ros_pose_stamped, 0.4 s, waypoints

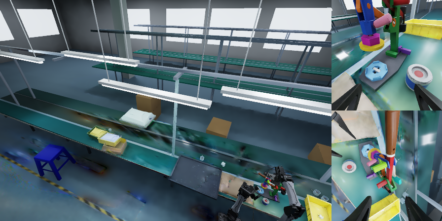R 356 -165 326, 51 -9 -86, 81 -29 51, 55. L 338 -75 90, 48 -85 -21, -88 -48 -6, 85. Camera -861 589 1754, 80 25 -54, 30 -95 0
right_pose: {position: {x: 0.3561, y: -0.1645, z: 0.3261}, orientation: {x: 0.781, y: 0.564, z: 0.187, w: 0.194}}
right_gripper: {position: 0.0552}
left_pose: {position: {x: 0.3376, y: -0.0749, z: 0.0900}, orientation: {x: 0.660, y: -0.414, z: 0.552, w: 0.298}}
left_gripper: {position: 0.0853}

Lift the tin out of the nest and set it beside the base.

finished: true
